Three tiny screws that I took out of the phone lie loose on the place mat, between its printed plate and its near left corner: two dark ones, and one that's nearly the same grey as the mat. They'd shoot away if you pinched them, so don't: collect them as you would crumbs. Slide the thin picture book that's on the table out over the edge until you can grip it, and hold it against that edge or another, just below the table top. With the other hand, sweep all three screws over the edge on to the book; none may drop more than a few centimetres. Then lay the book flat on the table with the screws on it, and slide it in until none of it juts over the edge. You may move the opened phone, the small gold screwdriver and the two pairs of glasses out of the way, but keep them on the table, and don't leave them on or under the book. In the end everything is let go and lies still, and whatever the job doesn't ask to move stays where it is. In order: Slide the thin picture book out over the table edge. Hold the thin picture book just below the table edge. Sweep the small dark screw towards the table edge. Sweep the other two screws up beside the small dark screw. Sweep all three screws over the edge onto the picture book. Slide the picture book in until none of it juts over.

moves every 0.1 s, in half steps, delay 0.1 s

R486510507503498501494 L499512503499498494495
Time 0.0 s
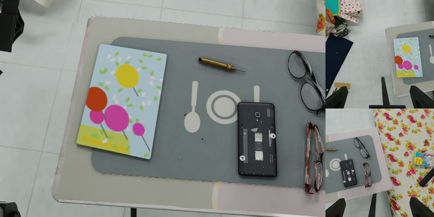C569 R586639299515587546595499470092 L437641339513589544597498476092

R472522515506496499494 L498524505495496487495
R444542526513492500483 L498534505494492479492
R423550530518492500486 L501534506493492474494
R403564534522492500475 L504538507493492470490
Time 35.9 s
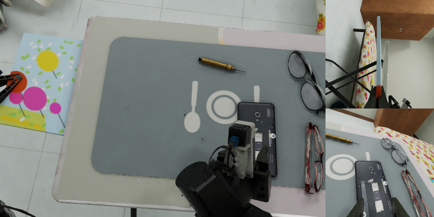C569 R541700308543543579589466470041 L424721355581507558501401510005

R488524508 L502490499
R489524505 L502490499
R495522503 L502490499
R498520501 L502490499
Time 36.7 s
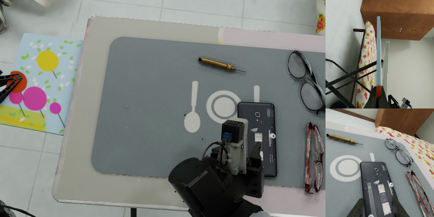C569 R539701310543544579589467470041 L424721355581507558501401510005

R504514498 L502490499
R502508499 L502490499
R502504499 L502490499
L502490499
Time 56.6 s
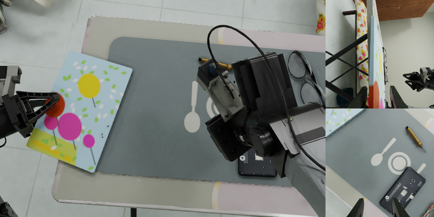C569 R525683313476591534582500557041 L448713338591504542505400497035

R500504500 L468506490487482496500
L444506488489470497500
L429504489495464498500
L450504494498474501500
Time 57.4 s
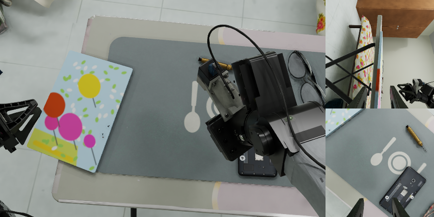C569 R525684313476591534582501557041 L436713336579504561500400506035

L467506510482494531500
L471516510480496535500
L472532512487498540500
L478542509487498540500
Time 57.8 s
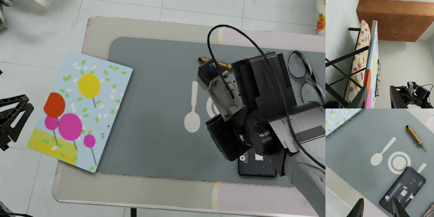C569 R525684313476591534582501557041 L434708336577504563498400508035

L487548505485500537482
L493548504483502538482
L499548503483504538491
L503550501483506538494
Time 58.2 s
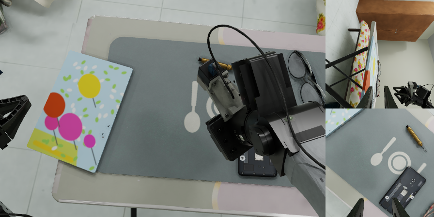C569 R525684313476591534582501557041 L433707337577504563499400507018

L506550499482506536494
L506552499482506536500
L502552499482504536500
L496552500482502536500
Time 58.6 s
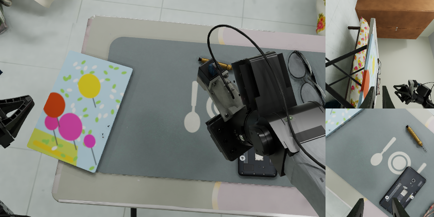C569 R525684313476591534582501557041 L435707336579504561499400507013

L493552499482502536500
L493552499482500536500
L492552502486502539500
L492552502485500537500
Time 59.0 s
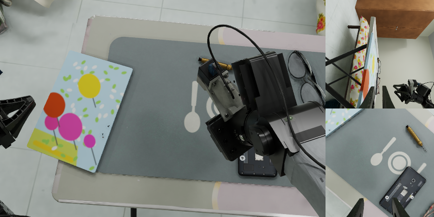C569 R525684313476591534582501557041 L436707336580504560499400507013

L491550500484500535500
L493548499482500531500
L494546496482500527500
L495542498485500523500
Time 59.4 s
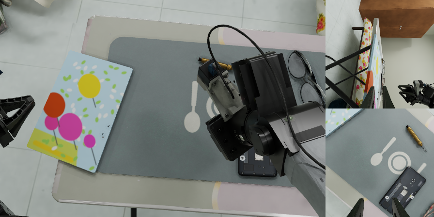C569 R525684313476591534582501557041 L435709337579510560506400507013

L495536498488500520500
L495528498489500514500
L496522497492500511500
L496514500496500509500
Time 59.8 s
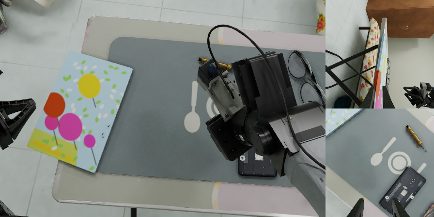C569 R525684313476591534582501557041 L435713336578518559513402513013

L496508502
L496502502
L499500503
L499498503
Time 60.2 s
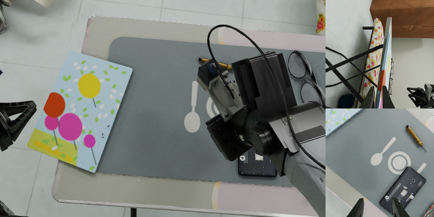C569 R525684313476591534582501557041 L435714336578521559516402514013

hold
hold
hold
hold
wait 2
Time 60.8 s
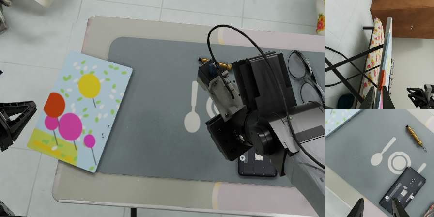C569 R525684313476591534582501557041 L435714336578521559515402515013

hold
L500498500502500499494
L500498500502500499494
hold
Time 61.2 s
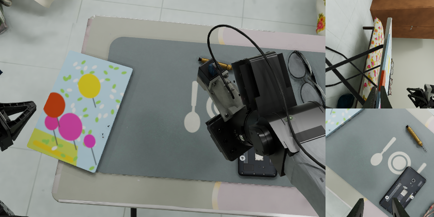C569 R525684313476591534582501557041 L435714336578521559515402515004

hold
hold
hold
L510500502500504500500
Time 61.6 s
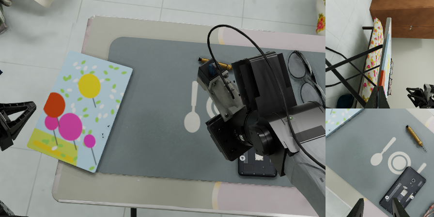C569 R525684313476591534582501557041 L435714336578521559515402514004

L517500503500510500500
L530498501497514499500
L535500498500516500500
L540500495500516500500
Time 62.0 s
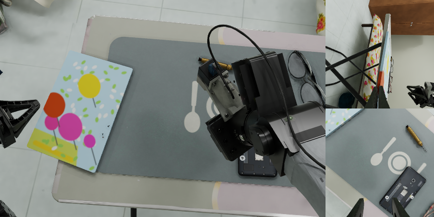C569 R525684313476591534582501557041 L438714337581521555516402513004

L538500494499516498500
L530500493496512497500
L526498493497510499500
L522498495497510499500
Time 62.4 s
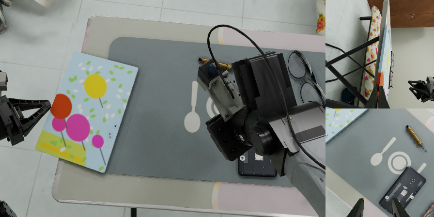C569 R525684313476591534582501557041 L443713336585520548518402510004

L521496494495510498500
L516498496497506499500
L514496497501506502500
L517494494497506499500
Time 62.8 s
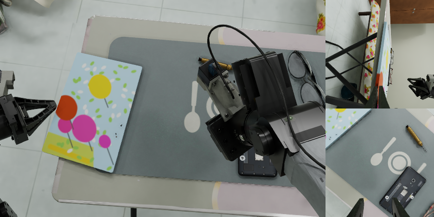C569 R525684313476591534582501557041 L446713336587520544518402509004

L518494491495508498500
L514498493495506498500
L507500496
hold
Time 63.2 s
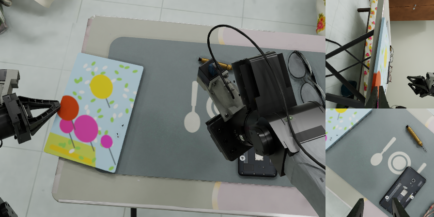C569 R525684313476591534582501557041 L448712335589520541517402510004

hold
hold
hold
L494498501498496501500
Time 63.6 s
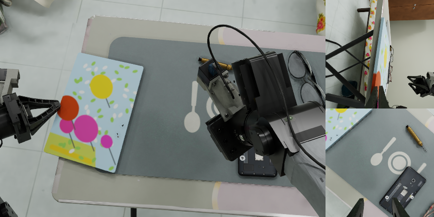C569 R525684313476591534582501557041 L448712335589520541518402510004

L483498502500492500500
L480502492497488499500
L482506482497486499500
L486510473497486499500
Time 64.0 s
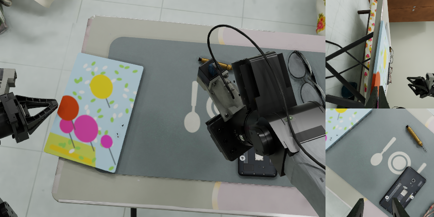C569 R525684313476591534582501557041 L446712335587520545518402509004

L489510470495486498500
L493508477495490498500
L497504486497494499500
L507502492500500500500
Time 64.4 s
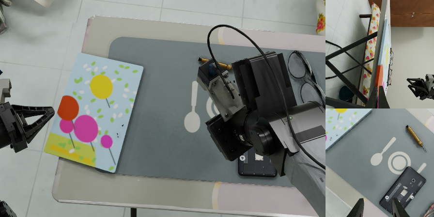C569 R525684313476591534582501557041 L445713332585520548516402512004

L515502490498504501500
L514502488
L517502489495506498500
L519502488495506498500
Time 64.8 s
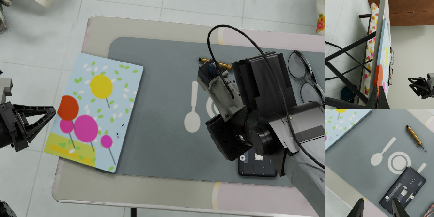C569 R525684313476591534582501557041 L446712332586520548518402510004

L520502490497508499500
L520500490497508499500
L519500493497508499500
L517500494497508499500
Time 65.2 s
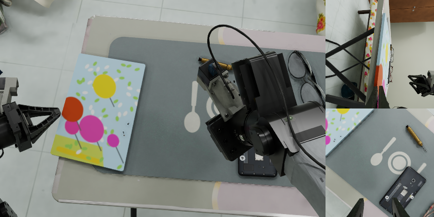C569 R525684313476591534582501557041 L449712331588520543518402509004

L512500496
L505500497
hold
hold
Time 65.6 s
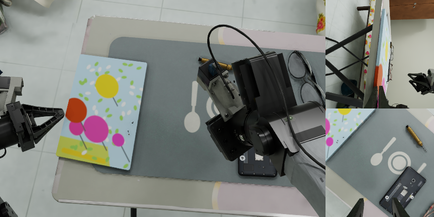C569 R525684313476591534582501557041 L450712331589520541518402510004

hold
L513500498498506501500
L524500499498512501500
L531500500498516501505
L532500501498516501505
L530502502496516500500
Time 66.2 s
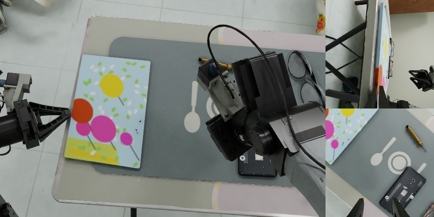C569 R525684313476591534582501557041 L454712331592520535519402507006

L530502501496516500500
L517504503496510500500
L509506500
L488504499496494500500
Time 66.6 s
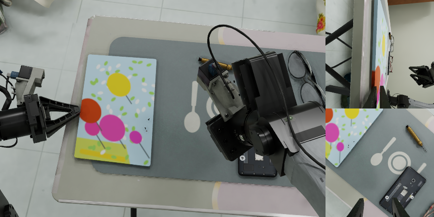C569 R525684313476591534582501557041 L458711331594520527519402505007

L473498500496486500500
L454492503496476500500
L441488503498470501500
L456492498496476500500
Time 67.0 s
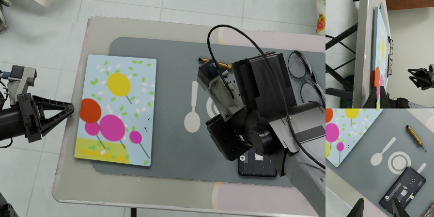C569 R525684313476591534582501557041 L454710333592520534519402506007

L461496495495480498530
L465498493492480497530
L462496497496480500514
L469496496497482499500
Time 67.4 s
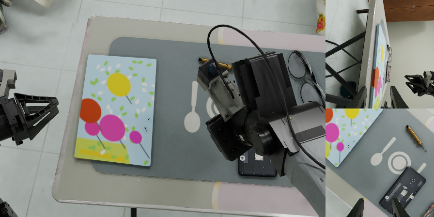C569 R525684313476591534582501557041 L447708334587520544518402509036

L473498496496486500500
L478500493492486497500
L479500495495488498500
L481500494495488498500
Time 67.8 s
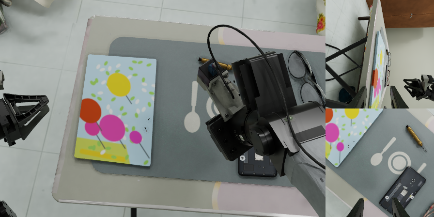C569 R525684313476591534582501557041 L443706334584520550517402510036

L481502494495488498500
L484502495495490498500
L490504494494492496500
L495504494495494498500
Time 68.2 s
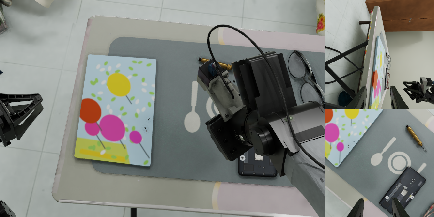C569 R525684313476591534582501557041 L440706335582520554517402510036

L496504493494496496500
L496504493495496498500
L495506494
L495506496
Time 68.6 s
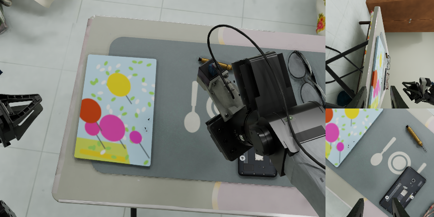C569 R525684313476591534582501557041 L440706334582520554517402511036

L497506495
L501506493
L502504495
L503504496
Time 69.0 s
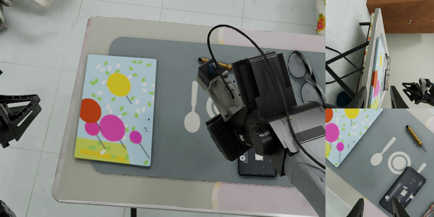C569 R525684313476591534582501557041 L439706334581520555516402512036

L501504497
hold
hold
hold
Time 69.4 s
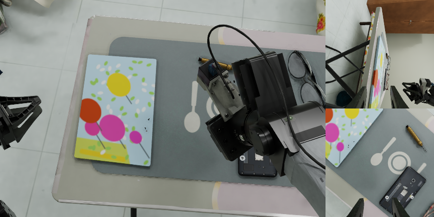C569 R525684313476591534582501557041 L440706334581520555516402513036

hold
hold
hold
hold
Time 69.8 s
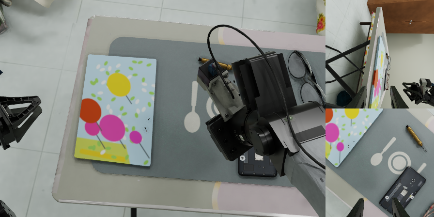C569 R525684313476591534582501557041 L440706334581521555516402513036

hold
hold
hold
hold
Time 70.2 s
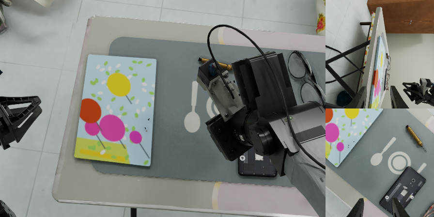C569 R525684313476591534582501557041 L440706334581521555517402512036

hold
hold
hold
hold
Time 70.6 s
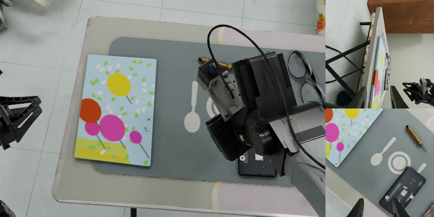C569 R525684313476591534582501557041 L440706334581521555516402512036

done
